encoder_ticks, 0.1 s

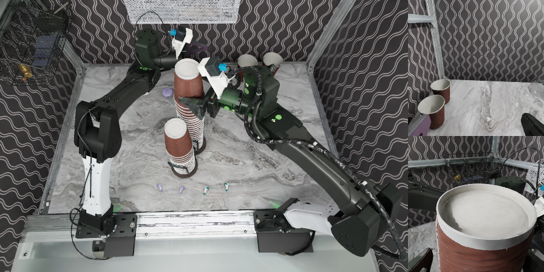R joints 35 76 67 1 -29 -4, 312 -2 375, 46 88 -12, 89 -46 0, 89. L joints -21 130 110 22 68 -3, 494 -44 296, 5 -100 -1, -100 -5 3, 90. Camera -46 -25 830, 43 -1 -90, -2 -100 0
2442,2912,2812,2062,1718,2001,89,1807,3533,3299,2302,2818,2019,90

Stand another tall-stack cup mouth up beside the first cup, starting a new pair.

2443,2926,2815,2082,1717,2008,90,1807,3533,3299,2302,2818,2019,90
